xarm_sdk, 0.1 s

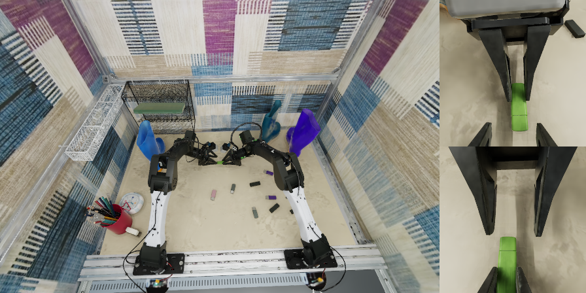R 483 20 31, -4 83 -55, 100 1 -5, 17. L 489 72 47, -1 -85 -53, -100 2 -1, 41. Camera -120 53 896, 64 -1 -77, -3 -100 -1
right.set_servo_cartesian([482.9, 20.2, 31.4, -174.8, -56.2, 86.5])
right.set_gripper_position(159)
left.set_servo_cartesian([489.0, 72.1, 47.3, -178.5, -58.1, -92.2])
left.set_gripper_position(373)

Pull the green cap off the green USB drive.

right.set_servo_cartesian([489.5, 21.0, 30.5, -177.5, -56.3, 87.8])
right.set_gripper_position(20)
left.set_servo_cartesian([490.2, 74.7, 31.6, -182.0, -56.7, -88.2])
left.set_gripper_position(366)
